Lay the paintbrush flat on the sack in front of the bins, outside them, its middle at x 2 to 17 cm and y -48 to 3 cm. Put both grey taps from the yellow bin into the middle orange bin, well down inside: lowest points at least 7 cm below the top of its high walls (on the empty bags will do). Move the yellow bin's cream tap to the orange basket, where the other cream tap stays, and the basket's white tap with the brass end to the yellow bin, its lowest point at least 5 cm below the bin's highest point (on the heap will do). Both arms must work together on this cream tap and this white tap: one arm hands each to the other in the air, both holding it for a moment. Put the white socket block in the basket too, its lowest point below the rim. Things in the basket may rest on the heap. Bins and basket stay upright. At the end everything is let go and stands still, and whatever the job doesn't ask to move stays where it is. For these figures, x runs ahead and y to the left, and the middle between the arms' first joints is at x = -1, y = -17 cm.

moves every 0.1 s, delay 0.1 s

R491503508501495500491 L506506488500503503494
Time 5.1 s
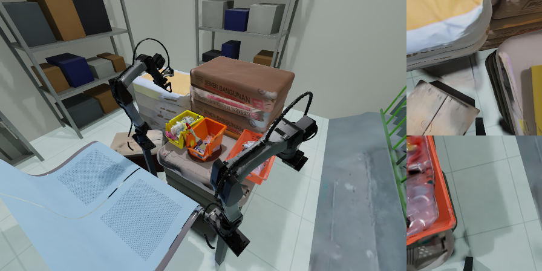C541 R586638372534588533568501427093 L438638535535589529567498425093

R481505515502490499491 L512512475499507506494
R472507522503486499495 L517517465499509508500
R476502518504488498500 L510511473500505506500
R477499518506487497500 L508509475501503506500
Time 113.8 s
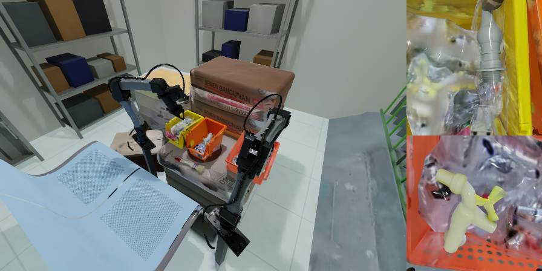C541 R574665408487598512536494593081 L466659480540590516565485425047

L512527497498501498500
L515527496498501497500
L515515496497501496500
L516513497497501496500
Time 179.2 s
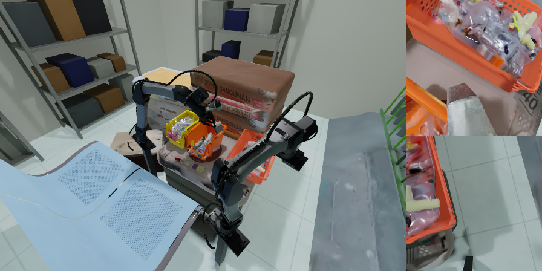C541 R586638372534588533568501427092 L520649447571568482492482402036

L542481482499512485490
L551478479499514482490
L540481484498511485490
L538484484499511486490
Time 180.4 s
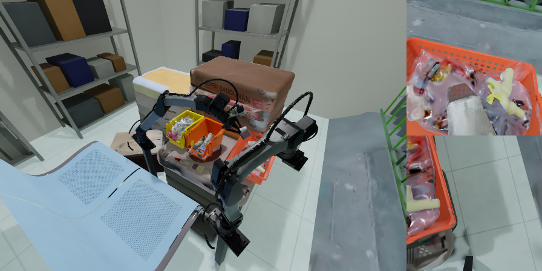C541 R586638372534588533568501427092 L554649434579549463462490408035

L514532492502508503490
L506537495502506506490
L501535497502505507490
L502521497500504504490
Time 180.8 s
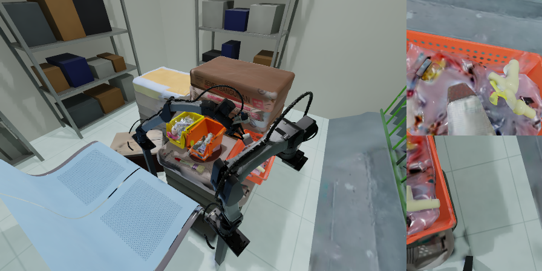C541 R586638372534588533568501427092 L557659432574555461459491409035

L503520497500503503490
L504515497499503502490
L504511497499503500490
L504510497499503500490
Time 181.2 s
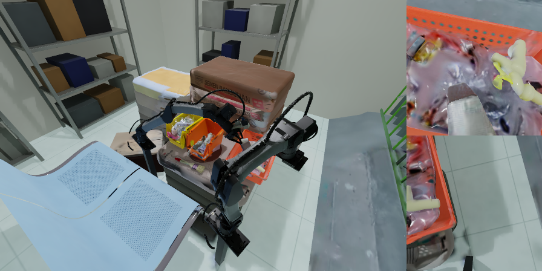C541 R586638372534588533568501427092 L556667432570561462460490409035

L504506497499503499490
L504508497
L505510497499503500490
L505513497
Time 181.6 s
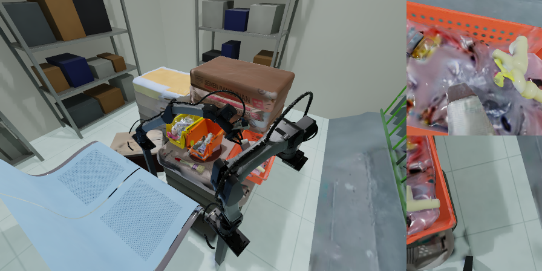C541 R586638372534588533568501427092 L556668433569562462459490409035

L505513497499502501490
L504511497
L504507497
L504503497498502499490
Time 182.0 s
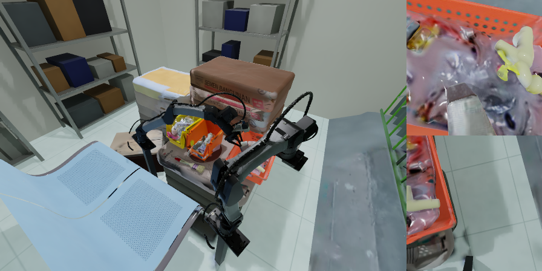C541 R586638372534588533568501427092 L556672433567564463460490409035

L505501497498502498490
L505501497498502498490
L505500497498502498490
L505500497498502498490
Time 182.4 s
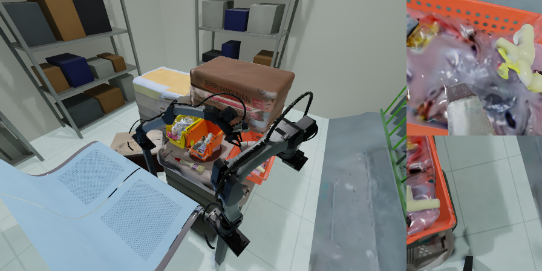C541 R586638372534588533568501427092 L556672433567565463460490409035

L505500497498502498490
L506498497498502497490
L506497497498502497490
L505496497498502497490
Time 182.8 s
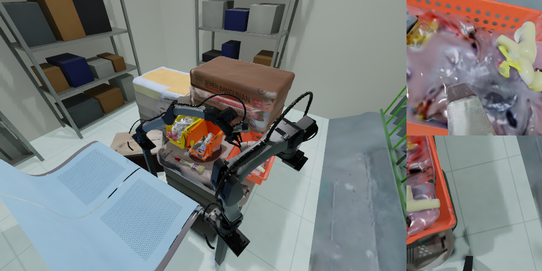C541 R586638372534588533568501427092 L556673433566565463460489409035

L505496497498502497490
L504496497498502497490
L504496497498502497490
L504496497498502497518
L504496497498502497518
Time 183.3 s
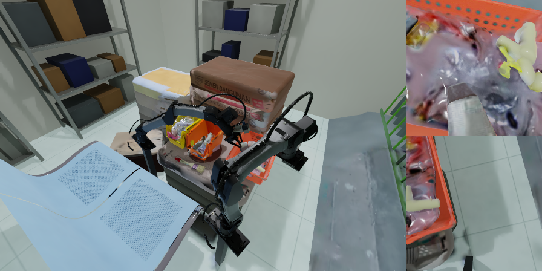C541 R586638372534588533568501427092 L556674433566565463460489409036

L504496497498502497516
L504497498498502497500
L503498499
hold
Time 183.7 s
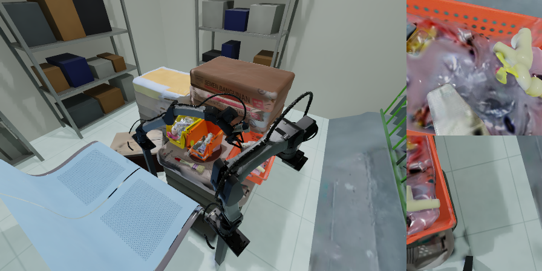C541 R586638372534588533568501427092 L557672432568563461458489410052

hold
hold
L492480502500501499500
L485458504499500498500
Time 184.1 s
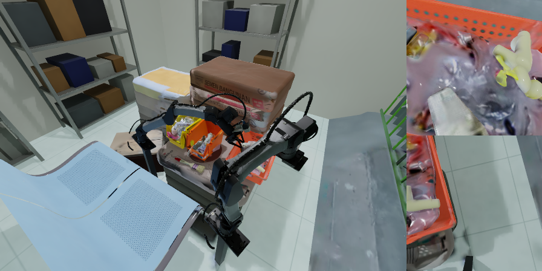C541 R586638372534588533568501427092 L557672432568562461458489410052

L472442507500500498500
L461425510500499498500
L467432508500499497500
L466443509502498498500
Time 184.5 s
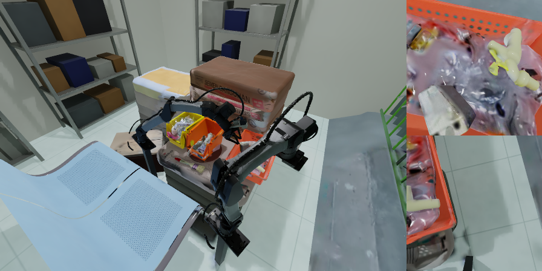C541 R586638372534588533568501427092 L552662434567563461458489410052

L462466511504498503500
L455482514506497508500
L465484512505497506500
L464476513505496505500
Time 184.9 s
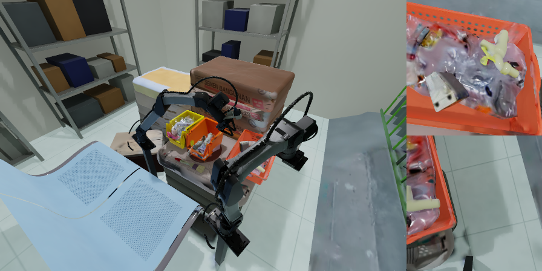C541 R586638372534588533568501427092 L542653437566565463459490409052

L460473514506496505500
L452474517507495507500
L459477513506496505500
L458476513506496505500
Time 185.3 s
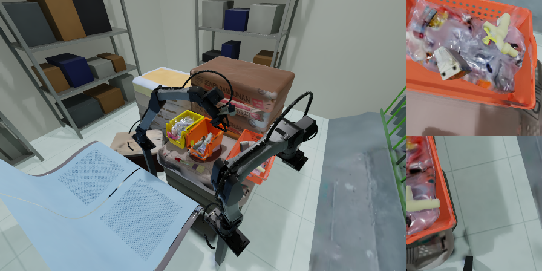C541 R586638372534588533568501427092 L533648441564570467462491408052

L455479512506496507500
L449481514507496509500
L457483512506497507500
L455482513506496507500
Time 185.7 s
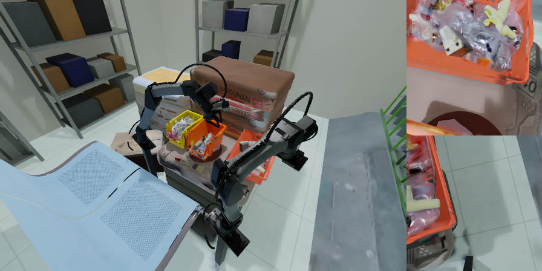C541 R586638372534588533568501427092 L523643443560575472464494407052

L452483515507496508500
L449483516507495509500
L455484514506496507500
L459483513505496506500
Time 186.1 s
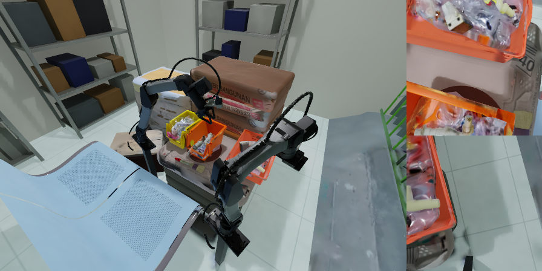C541 R586638372534588533568501427092 L513639446556580476466496406052

L463484512505496505500
L465485511505496505500
L468483510504496503500
L471481510503496502500
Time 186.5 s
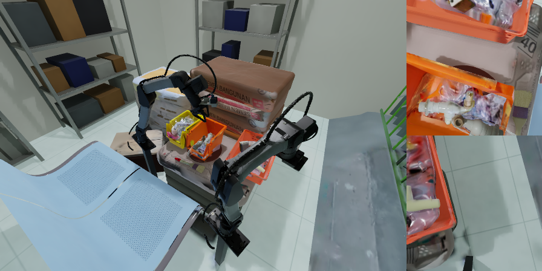C541 R586638372534588533568501427092 L505638448551584480467498405052

L474481509503497501500
L476482508503497501500
L477483508503497501500
L477484507502497501500
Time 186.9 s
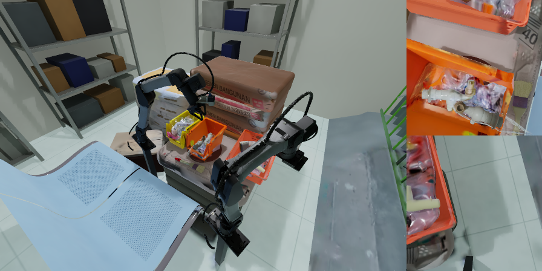C541 R586638372534588533568501427092 L501636450549585482468499405052

L477484508502497500500
L480485507502497500500
L483485506502497499500
L485488505
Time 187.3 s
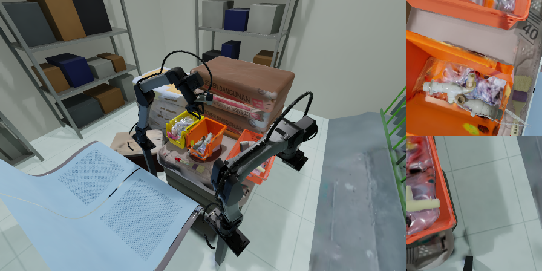C541 R586638372534588533568501427092 L499635451548586484469499405052

L487488504
L487488504
L487488504
L488488505
L488488505
L488488505
L488488505
L488488505
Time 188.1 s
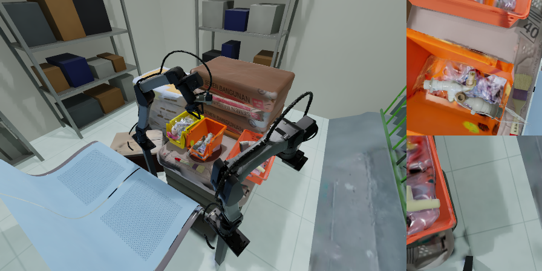C541 R586638372534588533568501427092 L498635451548586484470500405052

L489488504
L492491502
L496496501
hold
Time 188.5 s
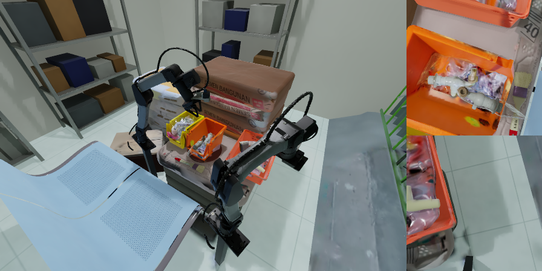C541 R586638372534588533568501427092 L495632452550586486471501404052

hold
hold
hold
hold
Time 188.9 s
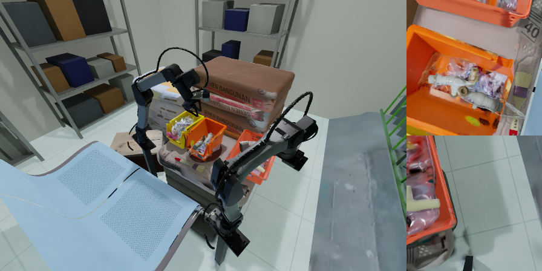C541 R586638372534588533568501427092 L495632452550586486471501404052

hold
hold
hold
hold
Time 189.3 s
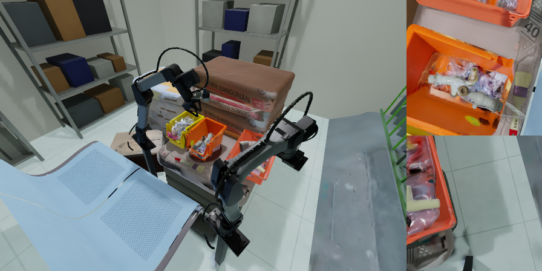C541 R586638372534588533568501427092 L495632452550586486471501404052

hold
hold
hold
hold
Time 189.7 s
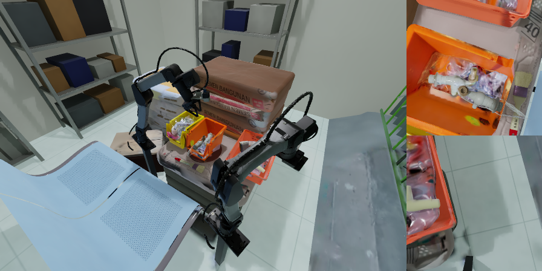C541 R586638372534588533568501427092 L495632452550586486471501404052

done
